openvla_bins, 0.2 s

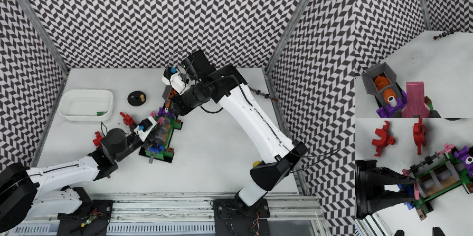R -12 -33 698, -56 28 78, 63 -46 62, 22. L -75 25 782, 71 -53 47, 65 74 -15, 23. Camera 880, 1 -52 -85

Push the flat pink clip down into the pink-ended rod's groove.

128 128 128 128 128 128 55 128 129 128 127 128 128 0
